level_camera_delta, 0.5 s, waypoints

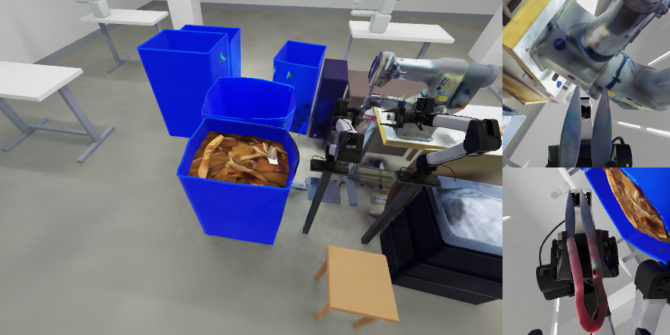R 699 724 999, -96 16 21, 2 84 -54, 59. L 606 750 1047, 90 22 38, -1 -86 52, 30. Camera 951, 0 74 67, 100 1 0

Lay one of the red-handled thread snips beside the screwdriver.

R499494498503499501501 L501498501502500499494
